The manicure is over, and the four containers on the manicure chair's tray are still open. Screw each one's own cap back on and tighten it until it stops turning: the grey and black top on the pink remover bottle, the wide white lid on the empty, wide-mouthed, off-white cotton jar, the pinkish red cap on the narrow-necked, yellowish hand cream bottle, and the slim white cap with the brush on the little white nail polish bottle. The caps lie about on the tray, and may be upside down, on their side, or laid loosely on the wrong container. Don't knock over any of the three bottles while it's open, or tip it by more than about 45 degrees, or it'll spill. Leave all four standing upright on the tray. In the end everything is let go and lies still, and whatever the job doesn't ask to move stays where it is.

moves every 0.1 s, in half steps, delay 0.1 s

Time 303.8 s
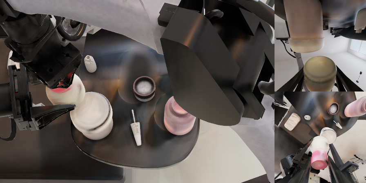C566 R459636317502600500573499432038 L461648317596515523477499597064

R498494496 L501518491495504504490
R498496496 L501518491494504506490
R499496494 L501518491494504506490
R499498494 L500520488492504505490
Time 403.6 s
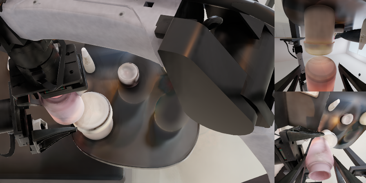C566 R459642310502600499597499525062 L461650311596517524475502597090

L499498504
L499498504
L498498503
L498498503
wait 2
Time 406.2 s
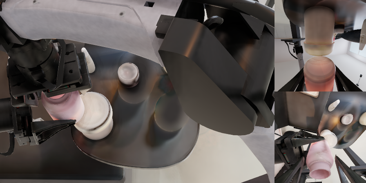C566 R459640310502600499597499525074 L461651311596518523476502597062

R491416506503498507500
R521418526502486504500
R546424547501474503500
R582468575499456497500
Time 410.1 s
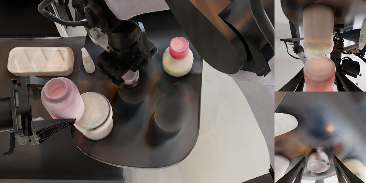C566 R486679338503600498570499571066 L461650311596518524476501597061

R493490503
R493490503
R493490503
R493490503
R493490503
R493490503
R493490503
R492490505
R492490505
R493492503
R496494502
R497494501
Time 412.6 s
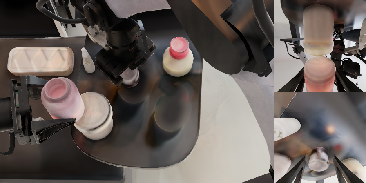C566 R485677339502600499570500571064 L461650311596518524476501597061

R501500498500500500494
R501502498500500500494
R501502498500500500494
R502502497498500499494
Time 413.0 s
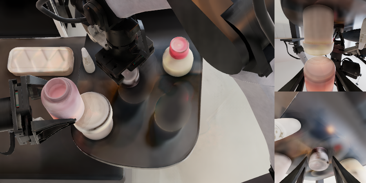C566 R485677339502600499570500571056 L461650311596518524476501597061

R504502498498500499494
R501502498500500500494
R501502498500500500494
R502502497498500499494
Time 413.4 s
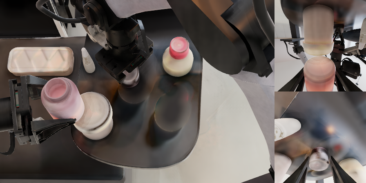C566 R485677339502600499570500571048 L461650311596518524476501597061

R504502498498500499494
R501502498500500500494
R501502498500500500494
R502502497498500499495
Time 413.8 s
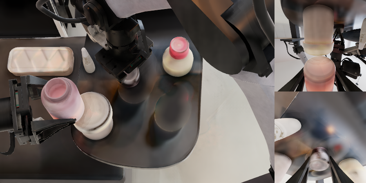C566 R485677339502600499570500571043 L461650311596518524476501597061

R504502498500500500507
R494472506503500502500
R488442511506500506500
R485410516507500507500
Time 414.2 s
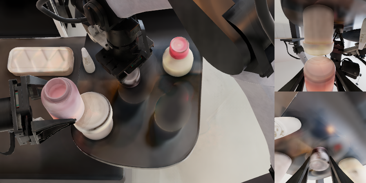C566 R485676338502600498570500571043 L461650311596518524476501597061

R481388521509500508500
R480364520509500508500
R482350520507500507500
R476346508507476507500
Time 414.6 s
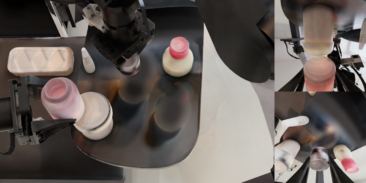C566 R486655338503600498570500571043 L461650311596518524476501597061

R466348497507454507500
R458388477504414505500
R446426462502384504500
R440456453502364501500
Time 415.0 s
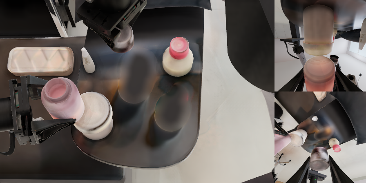C566 R483636336502600499552500586043 L461650311596518524476501597061

R438468455500356500500
R436472459502352501500
R438478460500350500500
R440486456499350497500
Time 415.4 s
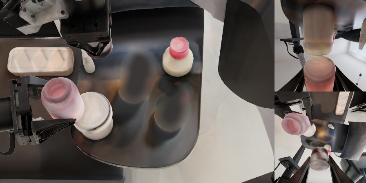C566 R474626328500600500485500599043 L461650311596518524476501597061

R440490456501350496500
R440492453501350496500
R441494455501350496500
R449506457501364496500
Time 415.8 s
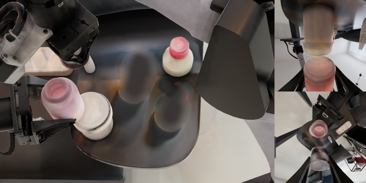C566 R466620319500600501423499563043 L461650311596518524476501597061

R456516462502376497500
R468532472499402494500
R474542481500424493500
R479542491498452492500
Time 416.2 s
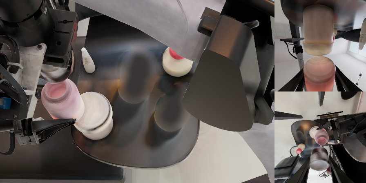C566 R461618313498600501401498511043 L461650311596518524476501597061

R486540496498472492500
R489536498498484492500
R489534498498490492500
R489534498498494492500
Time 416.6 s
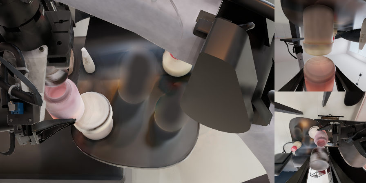C566 R460619312499600501400499497043 L461650311596518524476501597061

R489534498498494492500
R491528499499496494500
R494514501
hold
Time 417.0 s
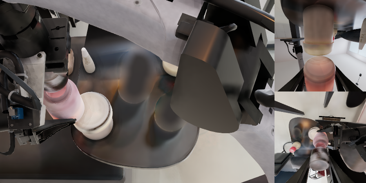C566 R459623312501600500400501495043 L461650311596518524476501597061

hold
hold
R505514496
R509524489499500497500
R509524489
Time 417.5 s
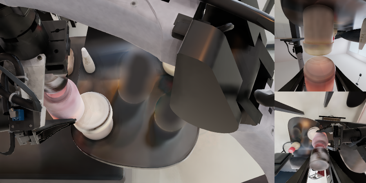C566 R459628311503600499400503494043 L461651311596518523476501597061

R503514495
R503508502504504505500 L499496502
R503514502504504505500 L498494503
R501514503 L497492505501496496490
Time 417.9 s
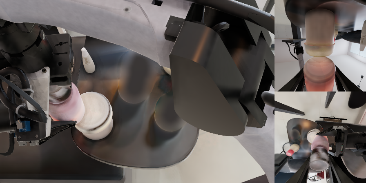C566 R459631310502600500400502493043 L461651311596520522478501597061

R499514504 L498492506502496494490
R497514505 L498492506502496494490
R497514505 L498492506502496494490
R498514506 L498492506503496495490
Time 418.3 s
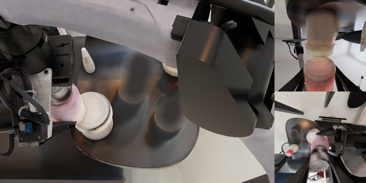C566 R459631310502600500400502493043 L461651310596520522478502597061

R498514506 L500492507505496496490
R498514506 L500494507
R499514504 L498494506
R499516504 L499496504
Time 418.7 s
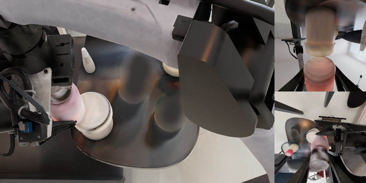C566 R459631310501600500400501493043 L461651311596519522477502597061

R499516504 L499498504
R499518504
R501518503
R501518503
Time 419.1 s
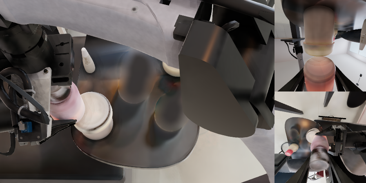C566 R459631310501600501400501493043 L461651311596518523476501597061

R501518503
R501518503
R502520501498538496509
R503522499497574498500
R503522499497602498500
R503522499497618498500
R503522499495626497500
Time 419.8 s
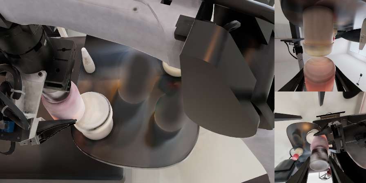C566 R458631311500600501403500523044 L461651311596518523476500597061

R503520499495628497500
R504518498495630497500 L501502496
R506518494492630497500 L500506493497504505490
R506518494492632497500 L500506493497504505490
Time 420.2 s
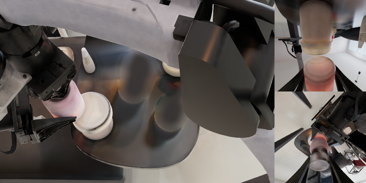C566 R458631311500600503438498578044 L461650312596516525475500597061

R506516494492632497500 L500506493498504503490
R506516494492632497500 L501506496
R506516494492632497500 L499504497
R507516497492632497500
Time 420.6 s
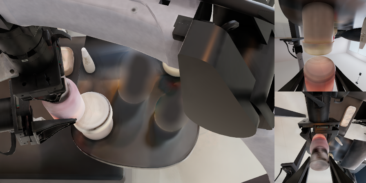C566 R458631311500600502486498599044 L461650311596517524476501597061

R507516497492634497500
R504514498494634498500
R504514498494634498500
R504514498494580498500 L499502504
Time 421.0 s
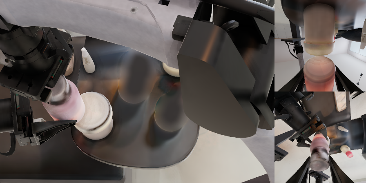C566 R459632310501600502544498590044 L461650311596517523477500597061

R504512498495526497500 L499502504
R504512498494504498500 L499502504
R504512498494500498500 L499500504
R504512498494546498500 L499500504
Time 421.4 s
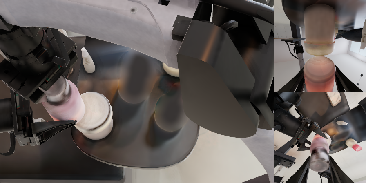C566 R459632311501600502560498580044 L461650311596518523477501597061

R503512495494594498500
R505508496493636500500
R503506495492662502500
R504502491489674502500
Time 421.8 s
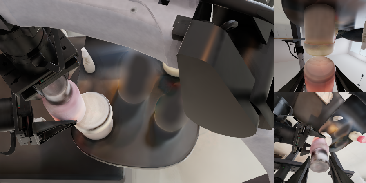C566 R459632312501600505589497545044 L462650311596518522477500597061

R502500487488678504500
R497500486490680505500
R495500482488682507500
R494500487491634506500 L498504496
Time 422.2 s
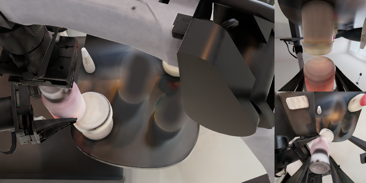C566 R459632312502600503598499478045 L461650311596517523476501597061

R494498491492590505500 L498504496
R497498493494550501500 L498506496
R499498494496530502500 L498506496
R498498496497520501500 L498506496
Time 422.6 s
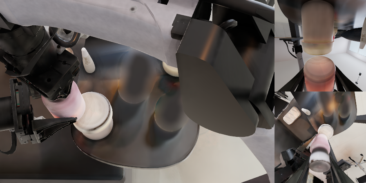C566 R458632311501600501581500441044 L461650312596516524476501597061

R499496497497516501500 L498504496
R499496497497512501500 L498504496
R499496497497508501500 L499504497
R498496499 L499504497
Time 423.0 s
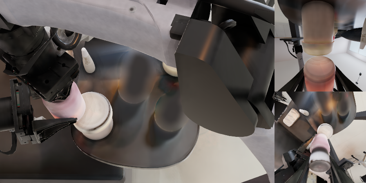C566 R458632310501600501577499436044 L461650311596516523476501597061

R498496499
R498496499
R498496499
R500496500
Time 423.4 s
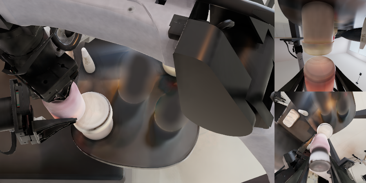C566 R458632310501600500575499434044 L461650311596516523476501597061

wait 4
R501488498499498502504
R501478498
R501478498
R501480498 L501502496
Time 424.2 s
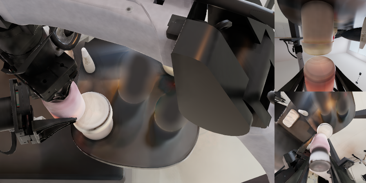C566 R458632310502600500575498434044 L461650312596516524476501597061

R502482497 L501504496
R502482497 L501504496
R502482497 L501504496
R502482497 L501504496
R502482497 L501504496
R502482497 L501504496
R502484497 L501504496
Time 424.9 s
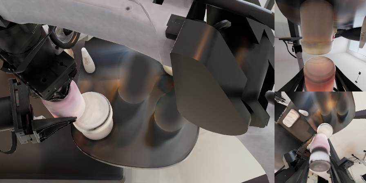C566 R458632311502600500576498435044 L461649312596515525475500597061

R502486497 L502506494
R502486497 L502508494
R502486497 L500506493495502504490
R501488496 L500506493495502504490
R499488497 L500508493495502504490
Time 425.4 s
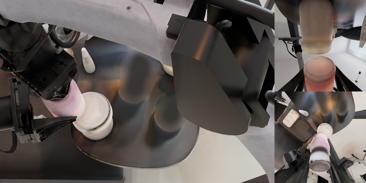C566 R458631311502600500576498435044 L461649312596515525475500597061

R499490497 L500510493495502504490
R499490497 L500510493495502504490
R499490497 L500510493495502504490
R499492497 L500510493495504504490
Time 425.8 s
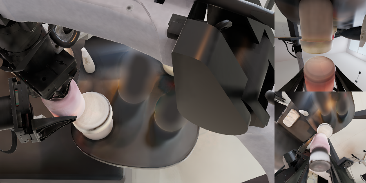C566 R458631311502600500576498435044 L461649312596515525475500597061

R499492497 L500510493495504504490
R499492497 L500510493495502504490
R499492497 L499512494497504505490
R499492497 L500510493495504504490
R499494497 L500512493495504504490
R499494497 L499512494495504504490
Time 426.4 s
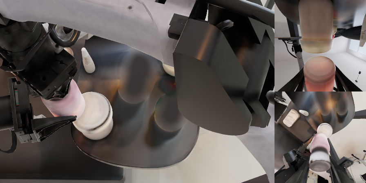C566 R458631311502600500576498435044 L461649312596515525475500597061

R501494498 L499512494495504504490
R501494498 L499514494497504505490
R500496500 L499514494497502505490
L499514494495502504490
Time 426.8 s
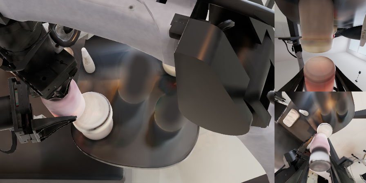C566 R458631310501600499576498435044 L462648312596515525475500597061

L499514494493504503490
L500516493493504503490
L499516494495504504490
L498518496494504506490
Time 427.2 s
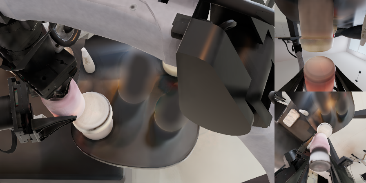C566 R458630310501600499576499435044 L462648312596514525475499597061

L499518494494504506490
R500512500502520501508 L499518494492504505490
R500524500502540501500 L499518494492504505490
R500524500501538498500 L499516494492502505490
R501522503501530496500 L498516496493502503490
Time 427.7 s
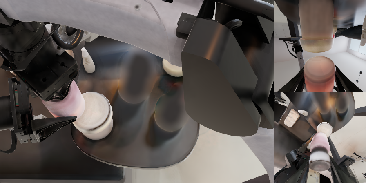C566 R458630310499600499569500428045 L462648312596515524476498597061

R502522504502518494500 L499514494490502501490
R502522504502510494500 L500512493489502502490
R502522504503506495500 L499512494490502501490
R503522507503504495500 L499512494487502501490
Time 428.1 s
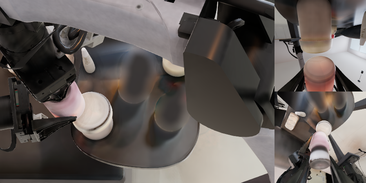C566 R458630310498600498564500423044 L461649312596516524476496597061

R504522505503502492500 L499512494490502501490
R504522505503500492500 L499512494490502501490
R503522507503500492500 L499512494490502501490
R504522505503500492500 L499512494490500501490
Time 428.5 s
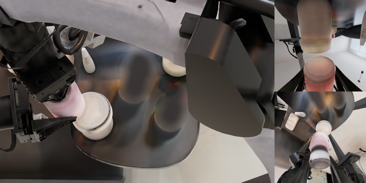C566 R458630310498600499563500422044 L461649312596516524476497597061

R503520507503500492500 L499512497490500501490
R502520504502500494500 L499510497490500501490
R502518504 L501510496490500501490
R502518504 L501510496490500501490
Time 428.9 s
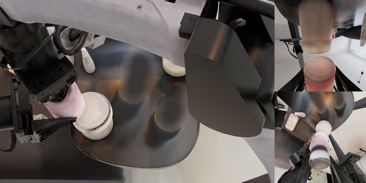C566 R458631310498600499563500422044 L461649312596516524476497597061

R501516503 L501508496491500499490
R502514501 L500506493491500499490
R502514501 L501506496491500499490
R502512501 L501506496494500498490
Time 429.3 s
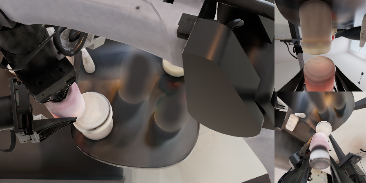C566 R458631310499600499562500422044 L461650312596517523476498597061

R502510501 L499504497
R501506503
R501504503
L500496500
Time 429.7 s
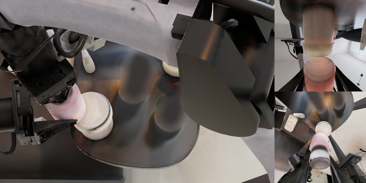C566 R458632310500600499562499422044 L461651311596518523477500597061

L499494502
L499494502
L499496502
L499496502
L501496503
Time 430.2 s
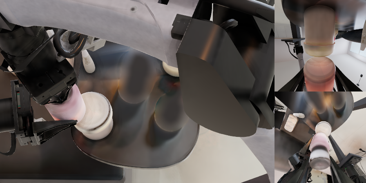C566 R458632310500600499562499422044 L461651311596518522477501597061

R501502503500498500505 L501496503501498498531
L501496503501498498531
L501496503501500498524
R492502505 L507498500
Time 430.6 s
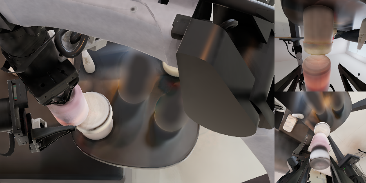C566 R459632309502600498563497423044 L460650311595517525475503597090

R492502505 L508500498505504503500
R495500504 L507502500507504504500
R496500502 L483500496505496503500
R496500502 L464498493501486503500
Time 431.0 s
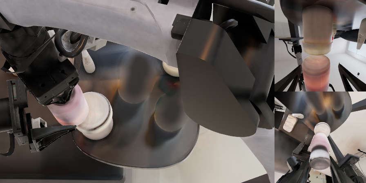C566 R459632309502600498563498423044 L460650312595517525474502597090

R496500502 L436498496501476503500
L416498500501470503500
R507482500 L421494504501472503500
R514462500502500501500 L436494503502478504500
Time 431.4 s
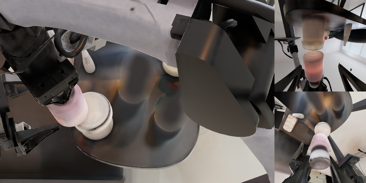C566 R459633309502600498563498423044 L450651312591517538462503592090

R550460499502496501500 L463494502502488504500
R584458500501494503500 L483492501
R622462508503492507500 L493492500
R635464516505492510500 L494494501
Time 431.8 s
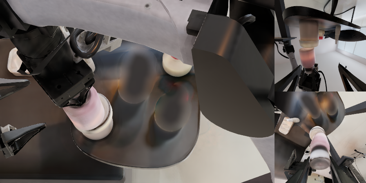C566 R468633308506600496564493424044 L444651312588517544455502589090

R643472519505492510500 L494492501
R646482518505492508500 L494492501
R648504515503496507500 L496492499
R648522511504498505500 L496494499
